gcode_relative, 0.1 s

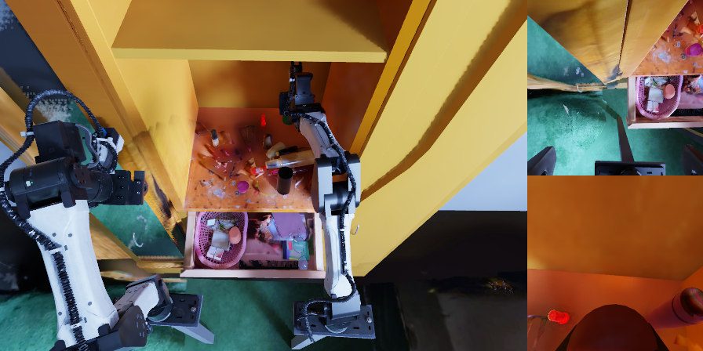R 652 -100 167, 83 11 -55, 14 -99 1, 43. L 192 278 319, 50 0 -87, 2 -100 1, 94. Camera -127 -37 895, 54 2 -84, 5 -100 2

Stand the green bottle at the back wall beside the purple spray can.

T1 G91 G1 X4.4 Y0.4 Z-10.4 A-0.2 B0.0 C-0.1 S31.8
